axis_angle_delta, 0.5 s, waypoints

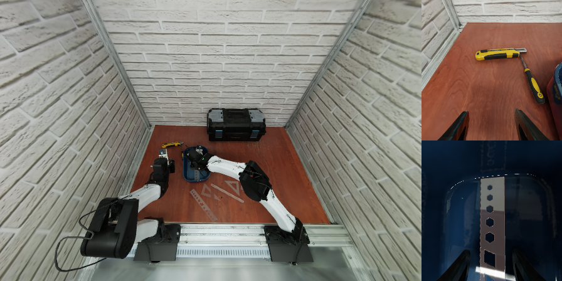R 374 151 24, 47 23 -85, 10 -97 -21, 47. L 354 329 98, 84 21 -49, 19 -98 -9, 55. Camera -48 65 799, 63 0 -78, 0 -100 1

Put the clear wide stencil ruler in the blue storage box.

right position: 0.4 -1.8 7.6; rotation: -0.51 0.68 -0.52 2.3; gripper: 4.7
left position: -4.5 -4.3 1.5; rotation: -0.48 0.63 0.61 13.8; gripper: 5.4
